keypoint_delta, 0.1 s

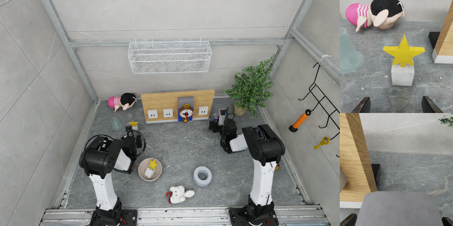R 277 819 644, -7 28 96, 100 0 8, 87. L -228 832 544, -14 32 94, 99 3 14, 60. Camera 879, -1 76 65, 100 1 0

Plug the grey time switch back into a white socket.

R500500500 L496501498509494498517496508
